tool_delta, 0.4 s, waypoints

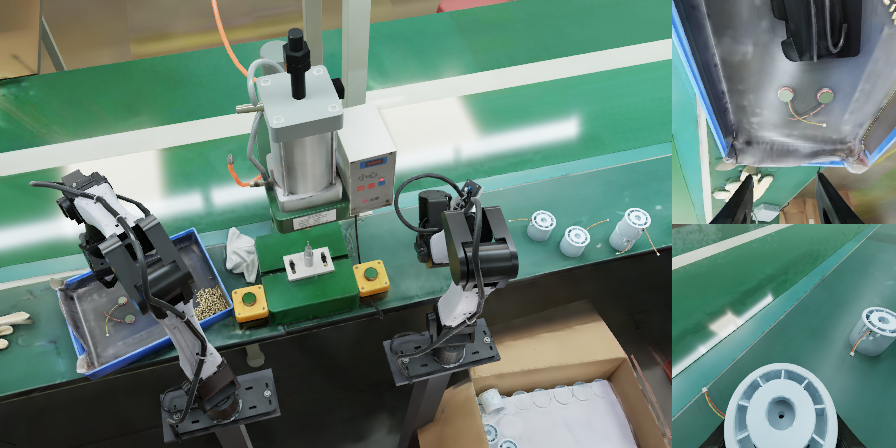R 300 1140 833, 59 43 68, 76 -1 -65, 51. L -469 1094 648, -20 97 -14, 53 -1 -85, 42. Camera 1215, 0 82 58, 100 0 0

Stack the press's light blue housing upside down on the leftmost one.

R500500500500500500540 L500500500500500500499
